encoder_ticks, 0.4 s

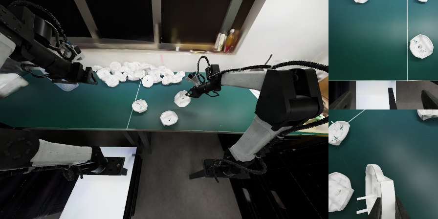R joints 7 103 73 -29 -37 -31, 410 -157 125, 32 64 -69, 78 -59 -19, 19. L joints 13 78 98 -83 5 11, 282 357 302, 45 1 -89, 0 -100 -1, 91. Camera -71 -4 557, 62 1 -78, 2 -100 0
2130,3221,2874,1713,1631,1694,19,2191,2937,3161,1103,2106,2175,91

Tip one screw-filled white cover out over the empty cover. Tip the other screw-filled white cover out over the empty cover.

1988,3308,2947,1501,1455,1694,15,2191,2937,3161,1103,2106,2175,91
